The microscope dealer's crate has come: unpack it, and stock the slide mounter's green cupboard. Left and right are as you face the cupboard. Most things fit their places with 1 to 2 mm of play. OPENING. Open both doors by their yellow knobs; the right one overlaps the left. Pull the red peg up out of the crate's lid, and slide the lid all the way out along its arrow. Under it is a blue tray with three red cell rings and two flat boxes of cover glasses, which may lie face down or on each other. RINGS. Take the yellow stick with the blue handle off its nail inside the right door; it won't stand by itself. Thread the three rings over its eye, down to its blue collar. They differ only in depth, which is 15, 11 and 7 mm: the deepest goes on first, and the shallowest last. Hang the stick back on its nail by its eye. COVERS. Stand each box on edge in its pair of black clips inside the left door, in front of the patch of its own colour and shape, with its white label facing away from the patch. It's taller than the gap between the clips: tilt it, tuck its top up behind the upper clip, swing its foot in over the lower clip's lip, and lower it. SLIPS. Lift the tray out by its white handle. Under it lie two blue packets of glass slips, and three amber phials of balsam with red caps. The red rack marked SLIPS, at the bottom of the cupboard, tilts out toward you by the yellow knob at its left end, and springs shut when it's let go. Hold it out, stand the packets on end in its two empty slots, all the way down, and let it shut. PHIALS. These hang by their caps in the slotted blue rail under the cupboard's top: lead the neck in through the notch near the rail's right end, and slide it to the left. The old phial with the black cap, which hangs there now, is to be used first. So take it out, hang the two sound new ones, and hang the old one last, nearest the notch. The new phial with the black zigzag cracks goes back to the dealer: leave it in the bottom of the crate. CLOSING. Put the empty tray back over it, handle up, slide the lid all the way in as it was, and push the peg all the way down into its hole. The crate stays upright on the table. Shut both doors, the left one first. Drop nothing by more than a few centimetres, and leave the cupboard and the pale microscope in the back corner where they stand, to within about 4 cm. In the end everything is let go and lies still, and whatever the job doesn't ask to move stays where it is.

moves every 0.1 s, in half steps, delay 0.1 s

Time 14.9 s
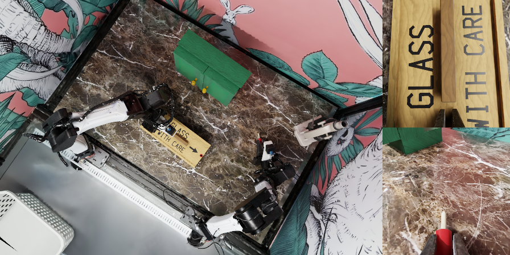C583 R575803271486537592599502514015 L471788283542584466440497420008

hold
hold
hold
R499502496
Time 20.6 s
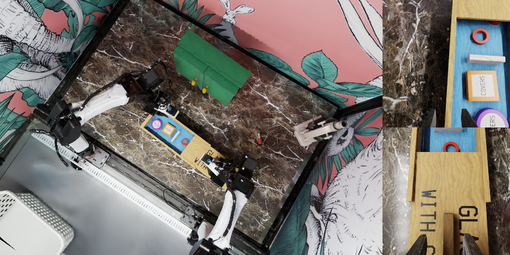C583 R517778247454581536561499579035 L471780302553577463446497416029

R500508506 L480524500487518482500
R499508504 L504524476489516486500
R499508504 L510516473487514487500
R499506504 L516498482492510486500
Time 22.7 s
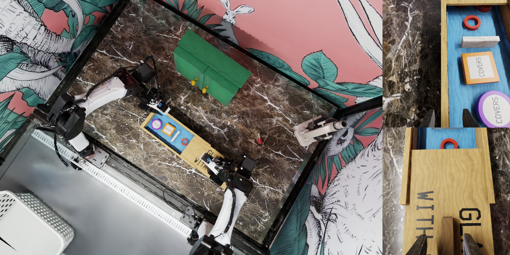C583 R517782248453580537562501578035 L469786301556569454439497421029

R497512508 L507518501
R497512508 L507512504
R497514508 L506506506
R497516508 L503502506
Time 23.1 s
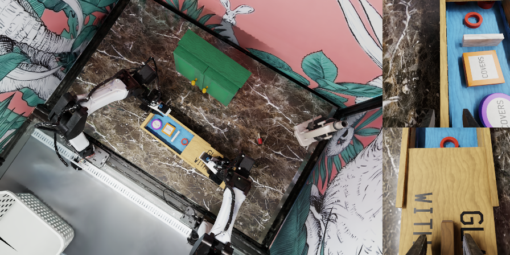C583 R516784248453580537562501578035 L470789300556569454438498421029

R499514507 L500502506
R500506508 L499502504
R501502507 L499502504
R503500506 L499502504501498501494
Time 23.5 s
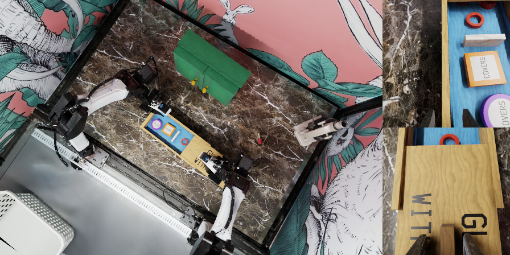C583 R515786249453580537563501578035 L470789301556569455439497421029

R501500504 L499502504501498501494
L500502503501500501488
L499502501501500501488
L499502501501500501489
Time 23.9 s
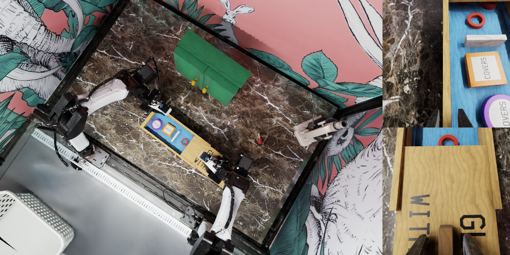C583 R515786249453580537562500578035 L470789301556569455440497420017

L499502501501500501492
L499500501501500501494
L499500501501500501495
L499500501501500501495
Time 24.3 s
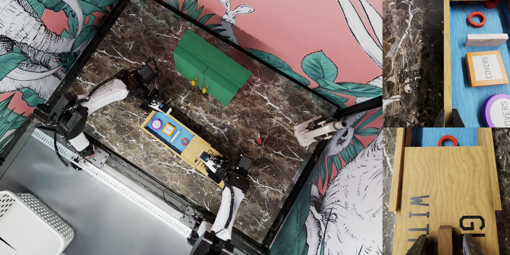C583 R515786249453580537562500578035 L470789301556569455440498420008

L499500501501500501495
R503500500500500497494 L499500501501500501504
R503500500500500497494
R503500500500500497488
R503500500500500497488
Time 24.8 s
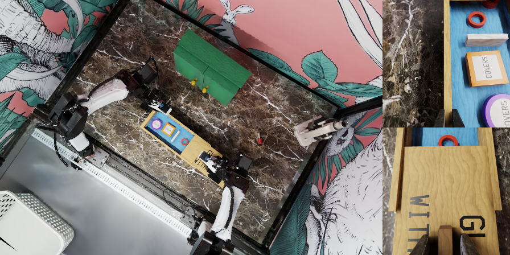C583 R515786249453580537562500578028 L470789301556569455440498420008

R501500501501500499488
R500498500501500499489
R500498500500500500491
R499498499500500500492
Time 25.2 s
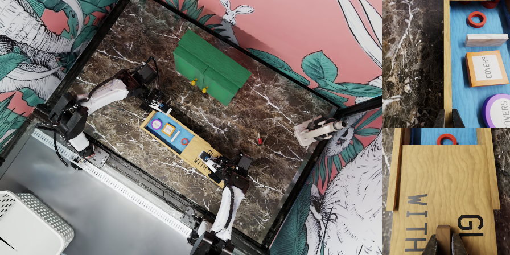C583 R516786249454580538562499578013 L470789301556569455440498420008

R499498499500500500495
R499498499500500500495
R499498499500500500504
hold
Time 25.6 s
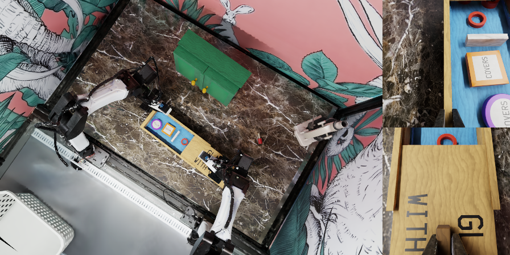C583 R516786249454580538562499578012 L470789301556569455440498420008

hold
hold
R508500492
R518500484
R533498473
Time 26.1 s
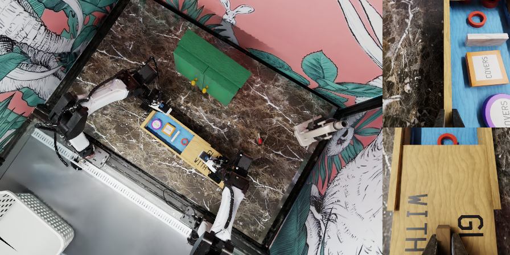C583 R516786249454581537562499578012 L470789301556570455440498420008

R542498466
R547498462
R548496463
R548496463
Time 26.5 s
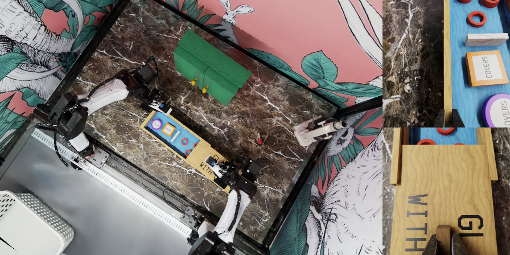C583 R524786243455581538565500576012 L470789301556570455440498420008

R548496466501494501500
R551496463501494501500
R554496460501492501500
R557496458503492500500
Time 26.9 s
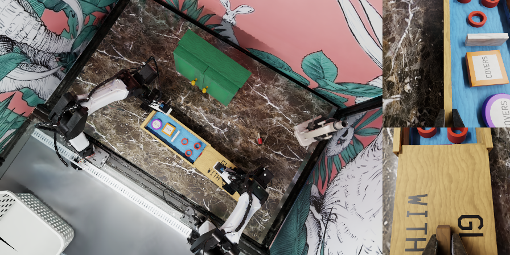C583 R531786238455581538565500576013 L471789301556570456440498420008

R551496452501492501500
R528498463500490503500
R506498477499490504500
R487526482499490504500
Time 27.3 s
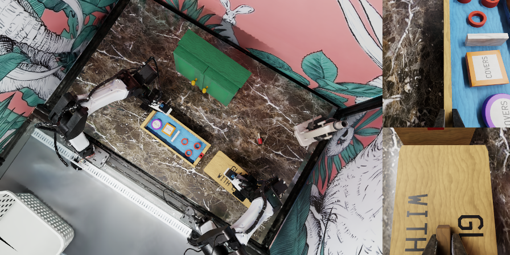C583 R540785232457581540565497576013 L471789301556570456440498420008

R480548480497494506500
R482550482497496506500
R486552486
R494546492
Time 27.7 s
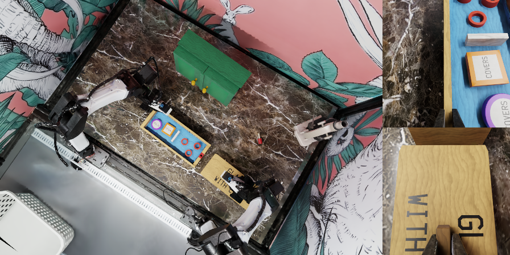C583 R537790230454581537563500578013 L471789301556570456440498420008

R492548489
R493544490
R496538493
R500532494
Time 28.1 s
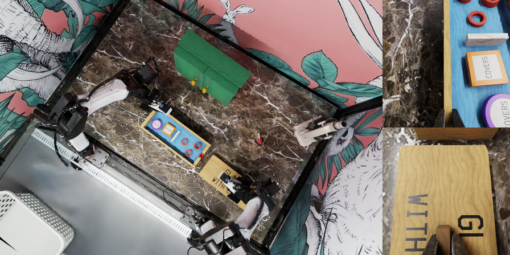C583 R535797229455581537562499578013 L471789301556570456440498420008

R500528494
R499524496
R497524494
R497524494
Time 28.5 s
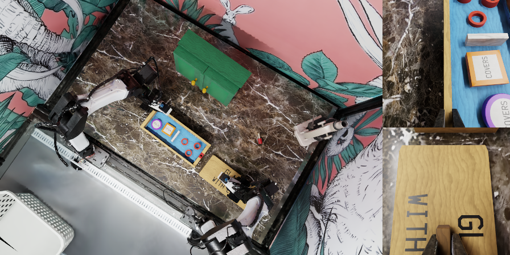C583 R536800229455581538562498578013 L471789301556570456440498420008

R497524494
R497520494
R497514494
R496510493
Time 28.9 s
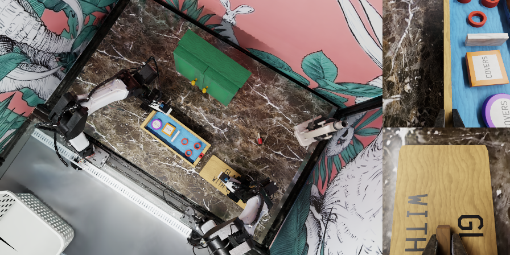C583 R536802229456581538562498578013 L471789301556570456440498420008

R494510492
R492508492
R492508492497500506500
R493506493
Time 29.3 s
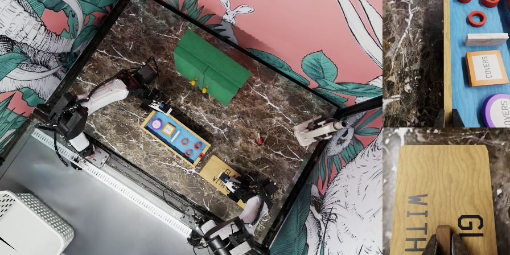C583 R536802229456581538562498578013 L471789301556570456440498420008

R494506494
R494504494
R494504494
R494504494
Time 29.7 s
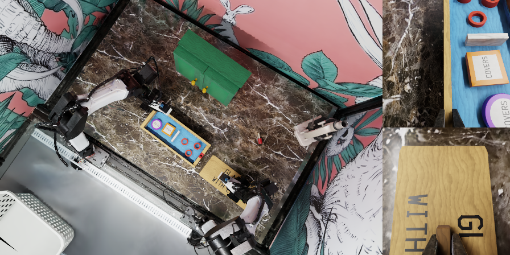C583 R536802229455581538562498578012 L471789301556570456440498420008

R494504494
R496504496
R496504496
R496504496
R496504496
R496504496
R496504496
R496504496497498500523 L500500500500500500522
R496504496497498500523 L500500500500500500522
R500500497499498499515 L501500499499500499514
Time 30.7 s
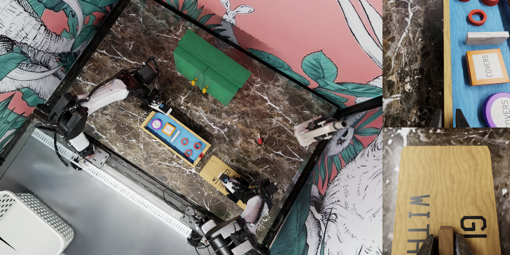C583 R535803228453580538563500578034 L470789301555571456439499421028

R503498500 L503498497
R504498501 L501498496
R504498501 L501496496
R506490500 L499490499
R508484497 L496480501
R510476496 L496474501
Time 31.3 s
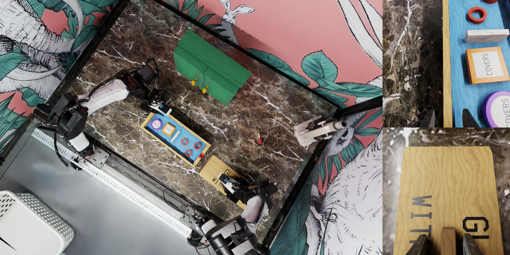C583 R535803228453580537562500578035 L470790301555571456439498421029

R510468499 L494466506
R513462501 L496458510
R513458504506502497500 L497452511
R513458504506502497500 L499452510
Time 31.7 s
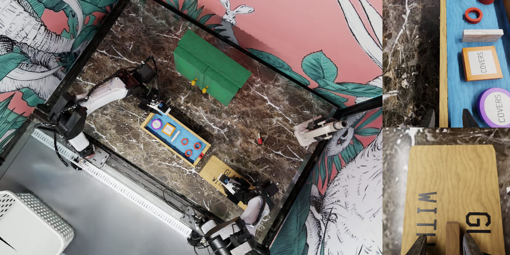C583 R535801226453581535562502579035 L468788301554571455440496420029

R510458504507502499500 L497454508
R501442527511510500500 L499438518500486492500
R490426547516520501500 L499420530500474486500
R473418586525538506500 L513422538500454477500
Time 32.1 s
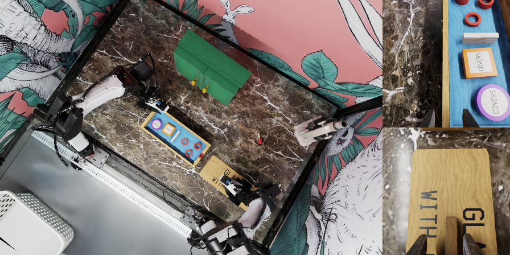C583 R536796227455582536564500577035 L467782304557571458443498418029

R456418617533552513500 L527438541499438473500
R447426637538564518500 L538460541494430472500
R452428647541570521500 L549464555497422469500
R464424660544574521500 L556458568501418465500
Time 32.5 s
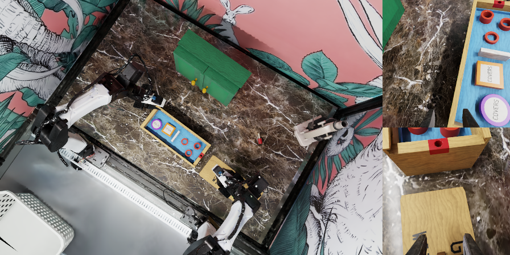C583 R525789240464577553578494562035 L468777307573565477470500405029

R474414670547574521500 L558448572506416463500
R484412674547574518500 L558440578506414460500
R491406678547574516500 L556434582507410459500
R498404680548574514500 L551432582509408458500
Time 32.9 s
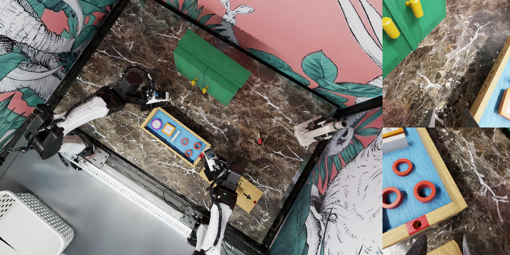C583 R516785257474570567591494542035 L473777311581558501501501400029

R500402678548572514500 L545430585509408458500
R503388681554570511500 L538428586509406455505
R500374684559568511500 L534432588507404456505
R496374677559566511500 L520452571506426466500
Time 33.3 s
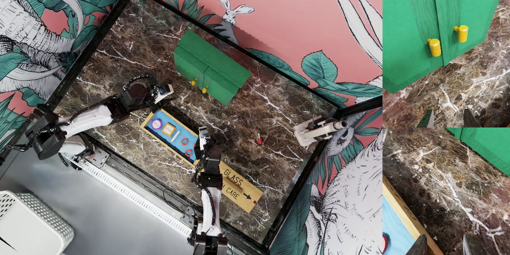C583 R510783279492564576599494515035 L480772317581547534538501408032

R493378671558564513500 L507460555504450473500
R501394651552554513500 L501452547507468476500
R508410633547542513500 L503454537509478480500
R518426598540530511500 L506460528507484484500
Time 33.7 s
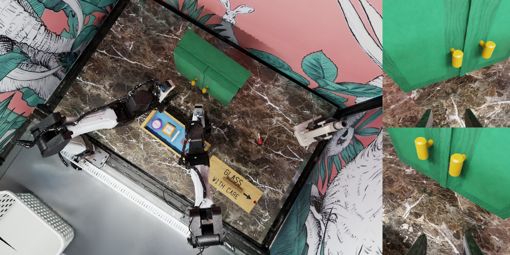C583 R506777304514552584599495487035 L482771322575542551557499418033

R517434571534518509500 L506464523506488486500
R511434548530510507500 L507468518506492489500
R504432538530506507500 L507476513504496490500
R500430534530504507500 L504486507503498494500
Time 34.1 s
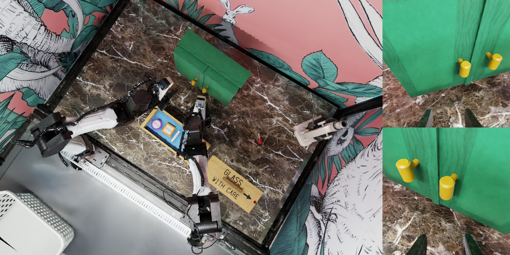C583 R508777308519551584598496481035 L482767324574537556561498421033

R500434531528504506500 L503496503
R500436531528502506500
R499436533528502506500
R499440530525502506500
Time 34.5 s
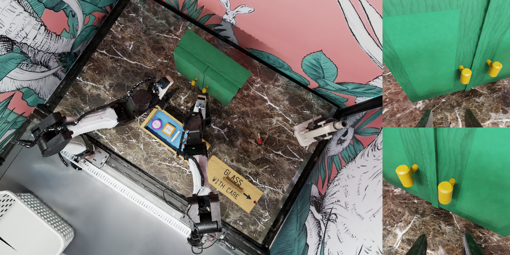C583 R508776309519548585598497480035 L482766325575535556561497421033

R500452523518502504500
R500470511513500501500
R501488504507500501500
hold
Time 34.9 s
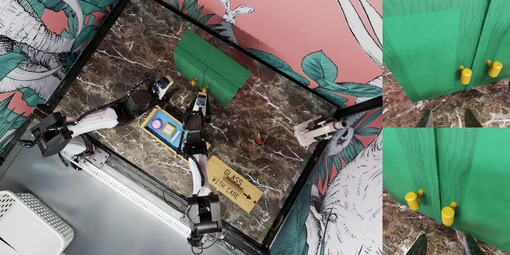C583 R508769313519540590598501479035 L482766325575535556561497421033

hold
R500506497
R499508496
R499508496
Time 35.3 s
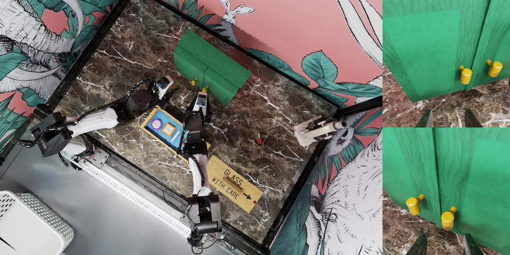C583 R508768313519539590598502479035 L482766325575536556561497421033

R499508496
R499508496
R499508496
R499508496
R500506497
R499502499
hold
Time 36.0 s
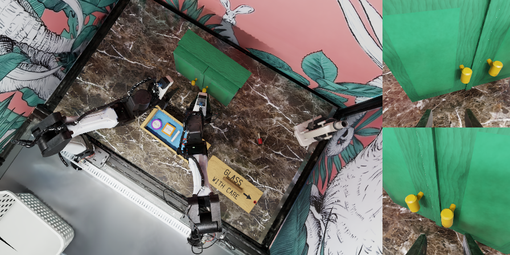C583 R508769312519540590598501479035 L482767325574536556561497421033

hold
hold
hold
hold
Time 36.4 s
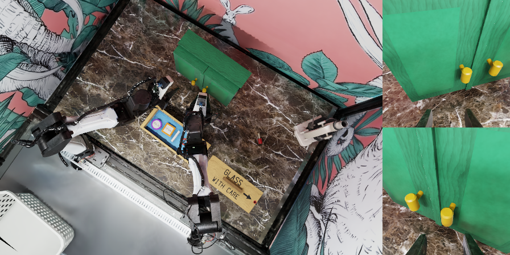C583 R508769312519540590598501479035 L482767325574536556561497421033

hold
R501502513
R504508524
R504506524
R506504531501502499500
R506498531
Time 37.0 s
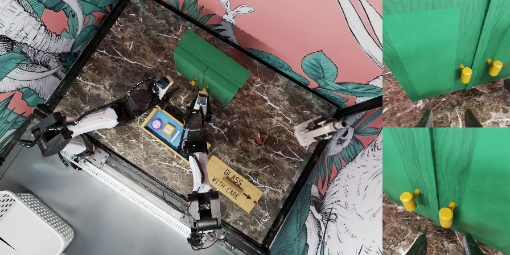C583 R509772314520542589598501478035 L482767325574536556561497421033

R504496533
R504498524
R504500521
R504498524
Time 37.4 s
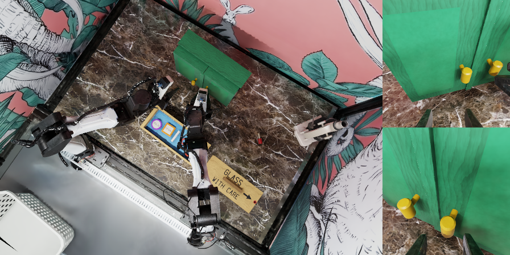C583 R509772317520541589598501478035 L482767325574536556561497421033

R504498527
R506500528
R506500523503502500500
R504498518
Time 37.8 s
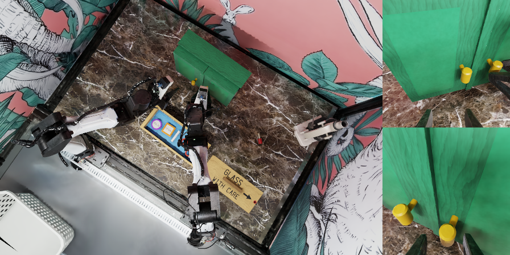C583 R510773319520541589597501477035 L482767325574536556561497421033

R501496513
R500494511503500500495
R500494511503500500495
R500494511503500500492
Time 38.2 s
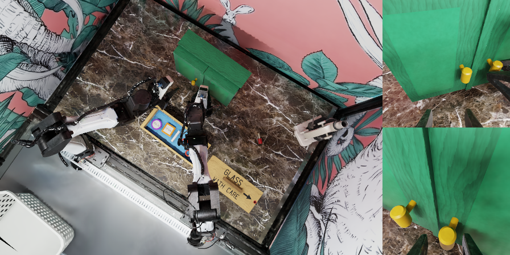C583 R510773320521541589597501477032 L482767325574536556561497421033

R501494510503500500492
R501496504503500500492
R500498503500500500492
R499498501500498500492
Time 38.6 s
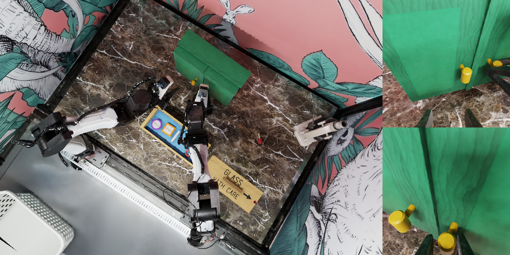C583 R510773321521541589597501477021 L482767325574536556561497421033

R497498503500498500492
R499498501500498500493
R496498501500498500493
R496498501500498500495
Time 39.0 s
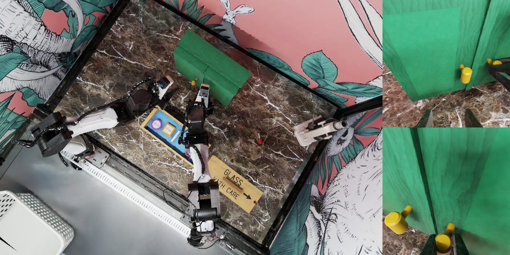C583 R511773321522541589597501476016 L482767325574536556561497421033

R497498500500500500506
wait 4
R499498482501492499500
R496498462501486499500
R497500432500474500500
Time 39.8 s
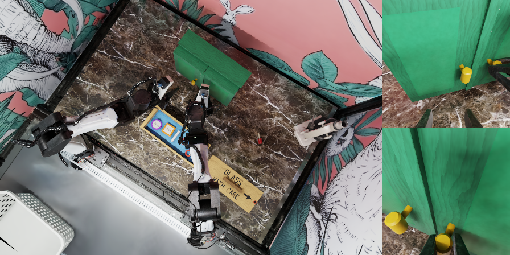C583 R511773321521540589597501477016 L482767325574536556561497421033

R499498408500468500500
R500500418500472500500
R511498421500472500500
R520498421500470500500
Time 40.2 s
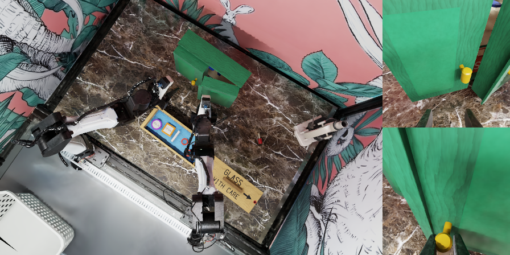C583 R512773309505540591600501494016 L482767325574536556561497421033

R521498419500472500500
R535498419500472500500
R545498421500470500500
R547498428500474500500
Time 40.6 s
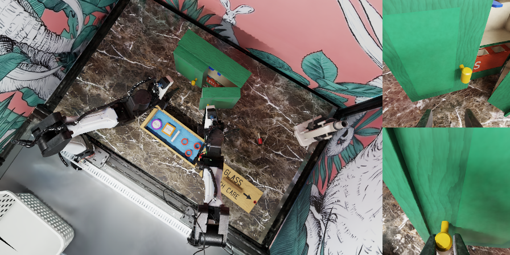C583 R516773300492540591600501509016 L482767325574536556561497421033

R557498432500474500500 L516504501
R568498438500474500500 L534508503
R567498442500478500500 L541512501
R579496449497480500500 L544514501
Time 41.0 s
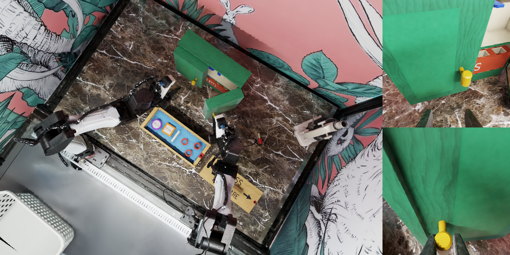C583 R524773291475539588596501527016 L485768326574537556561497421033

R586496459497478500500 L547510499501502499500
R579496469497478500500 L544504501
R582496480499476499500 L541504504
R588496489499478499500 L538504504
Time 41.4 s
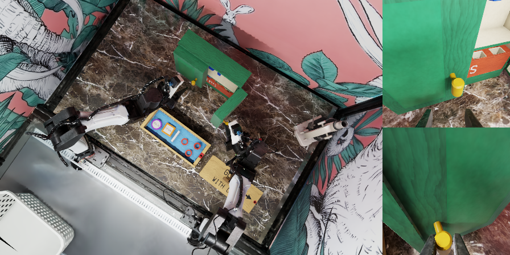C583 R536773285460539583590502543016 L493771327575538555560498420033

R586496493499480499500 L534504506
R582496503499484496500 L525504506
R565496509499486493500 L518504507
R549496510499486493500 L514502506
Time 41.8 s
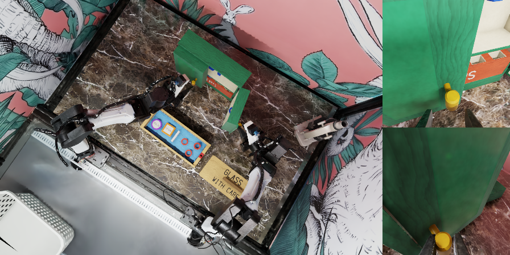C583 R548773285450538578585504553016 L497772328575538555560498420033

R545496511500488492500 L513502504
R541496513501492490500 L510502504
R534498511501492490500 L510502504
R520498506501494493500 L507500504
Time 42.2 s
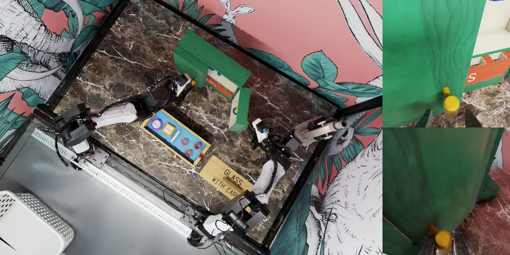C583 R555773287446539574582504558016 L498772328575537555560498420033

R510500501501496496500 L508502506
R503500500 L513502507
L517506509
L517508509
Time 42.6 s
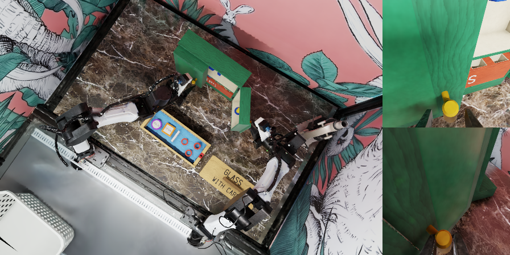C583 R557773287445540573581503559016 L500773329575537555560498420033

L511506506
L506502503
L504498501
L504498501500500497495
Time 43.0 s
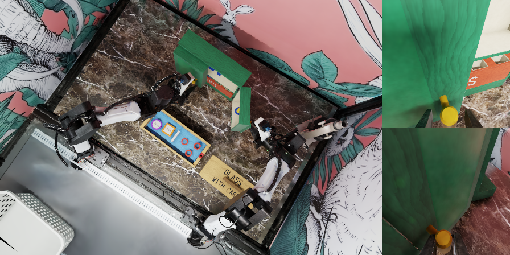C583 R557773287445540573581502559016 L501774330575537555560498420033

L504498501500500497495
L503500500500500497492
L503500500500500497492
L501502501500500500492
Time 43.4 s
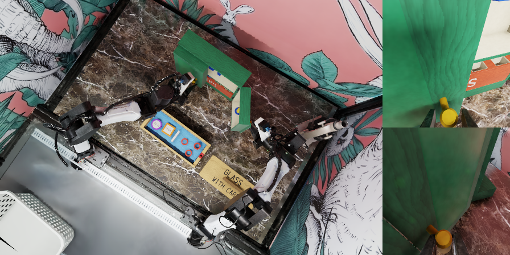C583 R557773287445540573580502559016 L501773330575537555560498420025

L500502500500500500492
L500502500500500500492
L500500500500500500492
L500500500500498500493
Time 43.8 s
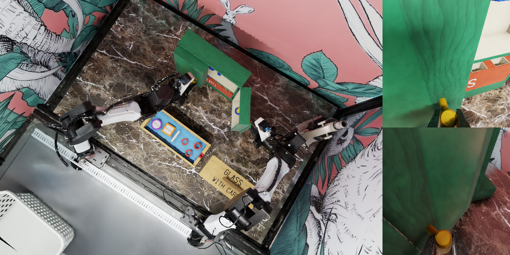C583 R557773287445540573580502559016 L502773330575536555559498420016

L500500500500498500495
L500500500500498500495
L500500500500498500506
hold
